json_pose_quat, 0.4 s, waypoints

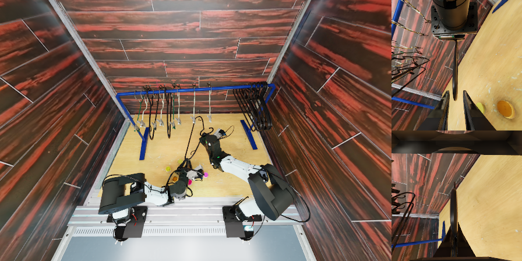R 411 -117 175, 93 21 -30, -16 -51 -85, 4. L 246 -14 138, 99 -16 -3, -10 -49 -87, 24. Camera -47 -63 796, 62 0 -79, -1 -100 0
{"right": {"position": [0.411, -0.117, 0.175], "rotation": [0.362, -0.732, 0.339, -0.467], "gripper": 0.004}, "left": {"position": [0.246, -0.014, 0.138], "rotation": [0.299, -0.589, 0.409, -0.630], "gripper": 0.024}}

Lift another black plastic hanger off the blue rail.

{"right": {"position": [0.395, -0.147, 0.196], "rotation": [0.303, -0.783, 0.268, -0.473], "gripper": 0.000}, "left": {"position": [0.219, 0.023, 0.214], "rotation": [0.180, -0.680, 0.203, -0.681], "gripper": 0.026}}
